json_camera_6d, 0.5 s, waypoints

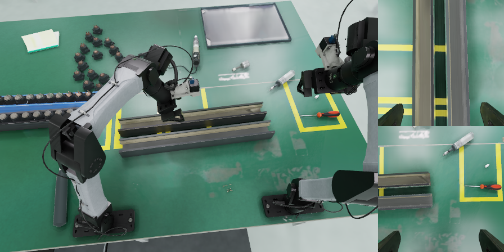R 369 -113 668, -3 5 100, 100 -9 3, 91. L -32 -60 783, 49 39 78, 13 85 -50, 91. Camera 837, -2 -50 -87
{"right": {"position": [0.369, -0.113, 0.668], "rotation": [-0.087, -0.995, 0.048, 0.996, -0.086, 0.034], "gripper": 0.091}, "left": {"position": [-0.032, -0.060, 0.783], "rotation": [0.860, -0.348, -0.374, 0.127, 0.855, -0.504], "gripper": 0.091}}

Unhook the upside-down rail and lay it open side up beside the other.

{"done": true}
